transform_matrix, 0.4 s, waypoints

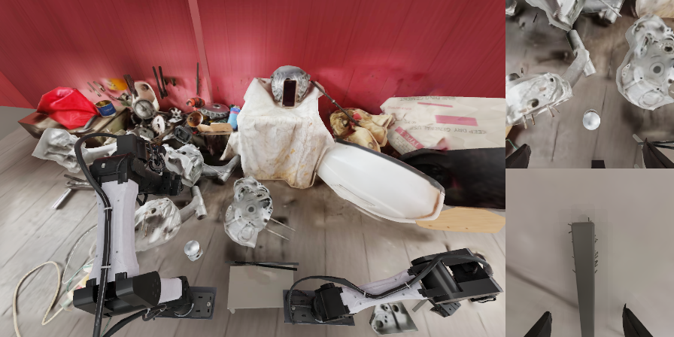R 56 -655 17, -1 2 -100, -86 -51 0, 56. L 271 276 417, 48 -1 -88, 0 -100 1, 92. Camera -124 -36 943, 68 5 -74, 4 -100 -3
right matrix: 0.513 -0.858 -0.010 0.056 -0.858 -0.513 0.023 -0.655 -0.025 -0.003 -1.000 0.017; gripper: 0.056
left matrix: 0.879 -0.003 0.478 0.271 0.004 -1.000 -0.013 0.276 0.478 0.013 -0.878 0.417; gripper: 0.092

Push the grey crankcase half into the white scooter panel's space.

right matrix: 0.502 -0.865 -0.008 0.055 -0.865 -0.502 0.019 -0.660 -0.020 -0.003 -1.000 0.023
left matrix: 0.878 -0.003 0.478 0.271 0.003 -1.000 -0.013 0.276 0.478 0.013 -0.878 0.417
